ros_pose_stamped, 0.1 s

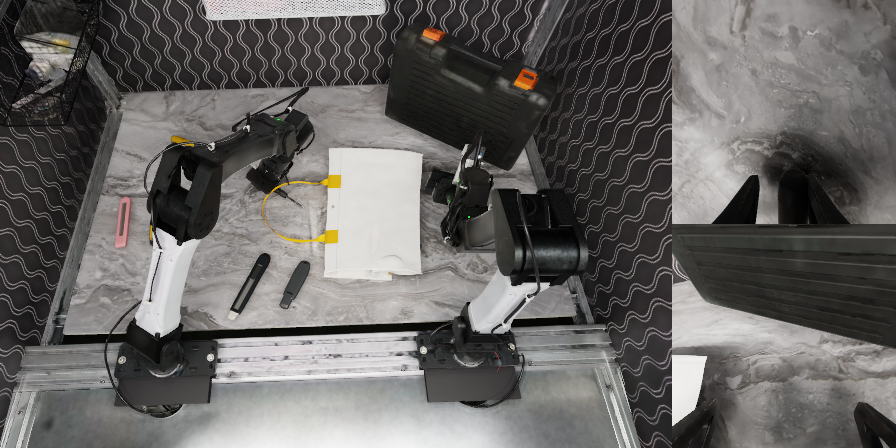R 393 -329 65, 90 -10 -43, -18 -97 -16, 95. L 420 131 23, 21 36 -91, 82 -57 -3, 35. Camera -163 -41 885, 47 -1 -88, -3 -100 -1
right_pose: {position: {x: 0.3934, y: -0.3292, z: 0.0654}, orientation: {x: -0.837, y: 0.121, z: -0.533, w: 0.017}}
right_gripper: {position: 0.0949}
left_pose: {position: {x: 0.4197, y: 0.1314, z: 0.0225}, orientation: {x: -0.866, y: -0.451, z: -0.183, w: 0.113}}
left_gripper: {position: 0.0353}

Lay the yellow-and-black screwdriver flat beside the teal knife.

right_pose: {position: {x: 0.3935, y: -0.3293, z: 0.0656}, orientation: {x: -0.837, y: 0.121, z: -0.533, w: 0.017}}
right_gripper: {position: 0.0950}
left_pose: {position: {x: 0.4261, y: 0.1332, z: 0.0672}, orientation: {x: -0.865, y: -0.453, z: -0.188, w: 0.104}}
left_gripper: {position: 0.0366}
